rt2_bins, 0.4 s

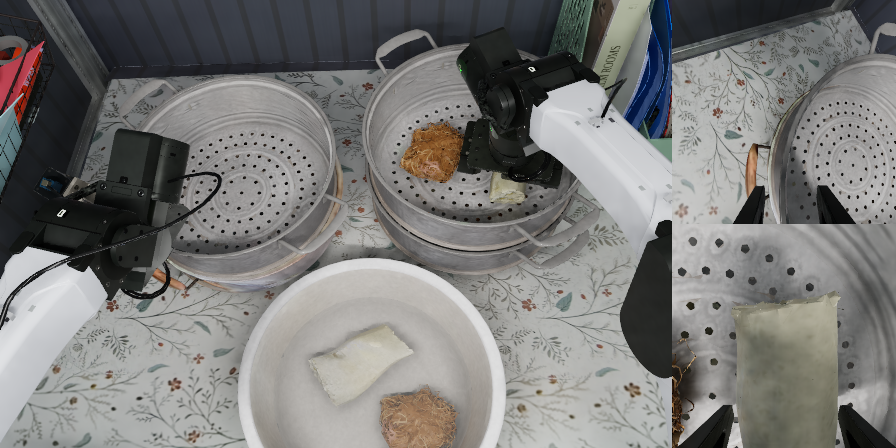R 470 -145 103, 28 -13 -95, -25 -97 5, 74. L 326 318 191, 48 40 -78, 83 -48 26, 38. Camera 3 1 793, 48 11 -87, 6 -99 -10

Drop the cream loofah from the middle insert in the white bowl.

0 129 127 127 128 128 129 165 128 128 128 128 128 128 150
